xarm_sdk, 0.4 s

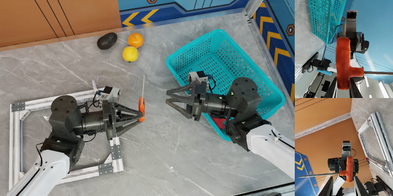R 356 -104 200, 40 91 -10, -34 5 -94, 34. L 318 -3 203, -6 -100 -7, 33 -9 94, 20. Camera 160 7 774, 34 -8 -94, -20 -98 1
right.set_servo_cartesian([356.3, -103.9, 200.0, -95.8, 19.2, -25.4])
right.set_gripper_position(307)
left.set_servo_cartesian([318.3, -2.9, 203.1, 94.5, 19.7, -1.9])
left.set_gripper_position(185)

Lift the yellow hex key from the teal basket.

right.set_servo_cartesian([374.0, -135.4, 183.9, -109.7, 24.9, -34.3])
right.set_gripper_position(282)
left.set_servo_cartesian([317.6, 66.3, 210.1, 101.3, 14.4, -1.1])
left.set_gripper_position(0)
